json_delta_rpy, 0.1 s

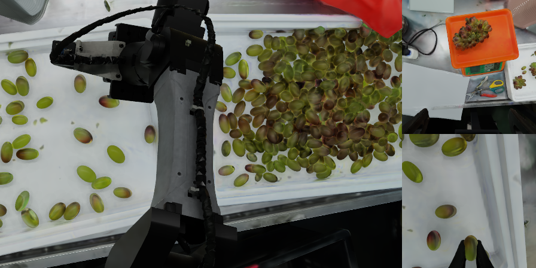R 445 -328 56, 6 14 -99, 99 -14 4, 14. L 275 254 385, 47 -1 -88, 0 -100 2, 93. Camera 377 -51 1054, -4 -38 -92, -4 -92 39

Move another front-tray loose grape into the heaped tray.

{"right": {"position": {"x": -4.3, "y": -13.4, "z": 2.7}, "rotation": {"roll": -0.4, "pitch": 0.3, "yaw": -1.7}}}
